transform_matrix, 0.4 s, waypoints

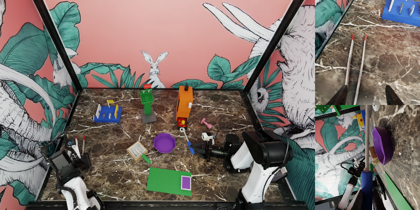R 266 -122 86, 25 96 -13, -26 -6 -96, 15. L 222 417 79, 73 18 -66, 26 -97 3, 57. Camera -129 65 887, 64 -1 -77, 0 -100 2
right matrix: 0.933 -0.259 0.249 0.266 -0.273 -0.061 0.960 -0.122 -0.234 -0.964 -0.128 0.086; gripper: 0.015
left matrix: 0.637 0.260 0.726 0.222 0.192 -0.965 0.178 0.417 0.747 0.026 -0.664 0.079; gripper: 0.057

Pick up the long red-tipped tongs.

right gripper: 0.000
left matrix: 0.617 0.222 0.755 0.219 0.122 -0.975 0.186 0.449 0.777 -0.023 -0.629 0.081; gripper: 0.059
